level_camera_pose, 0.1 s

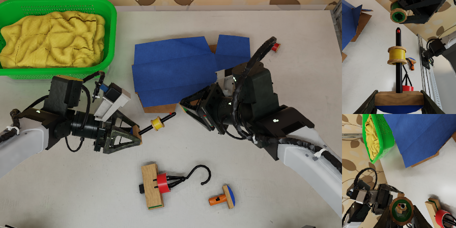R 34 652 299, -75 56 35, 48 83 -29, 28. L -92 701 249, 94 33 -8, 14 -59 -80, 57. Camera 834, -1 92 40, 100 1 0
R509663325425556535548583471028 L477675312594533492514441420057

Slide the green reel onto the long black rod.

R507664324425556536547583470000 L477675312594533492514441421016
